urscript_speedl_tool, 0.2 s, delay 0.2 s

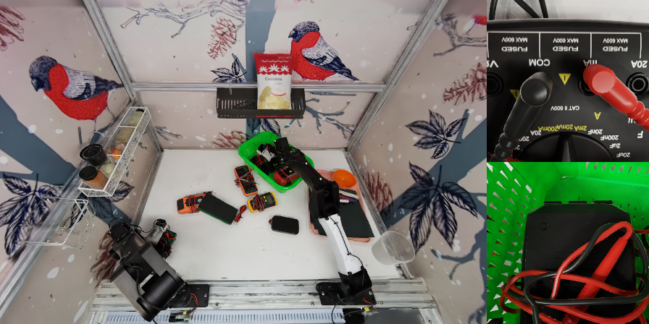R 122 846 678, -53 78 34, 61 7 79, 78. L -341 868 244, 8 97 24, 96 -1 -29, 84. Camera 887, 1 77 64, 100 -1 0

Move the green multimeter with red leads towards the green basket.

speedl(in_tool([0.003, 0.001, 0.000, 0.01, -0.01, -0.02]), a=5) # right
rq_move(35) # right
speedl(in_tool([0.000, 0.000, 0.000, 0.00, 0.00, 0.00]), a=5) # left
rq_move(133) # left
